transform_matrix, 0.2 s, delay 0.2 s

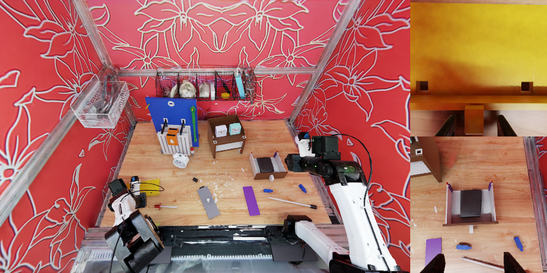R 228 -309 268, 64 0 -77, 0 -100 0, 59. L 159 397 17, 36 5 -93, 15 -99 1, 40. Camera -153 63 862, 66 0 -75, -1 -100 -1
right matrix: 0.769 0.003 0.639 0.228 0.001 -1.000 0.004 -0.309 0.639 -0.002 -0.769 0.268; gripper: 0.059
left matrix: 0.922 0.155 0.356 0.159 0.148 -0.988 0.047 0.397 0.359 0.010 -0.933 0.017; gripper: 0.040

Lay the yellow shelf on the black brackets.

right matrix: 0.770 0.003 0.638 0.228 0.001 -1.000 0.004 -0.308 0.638 -0.002 -0.770 0.268
left matrix: 0.912 0.152 0.380 0.167 0.141 -0.988 0.057 0.400 0.384 0.002 -0.923 0.020; gripper: 0.041
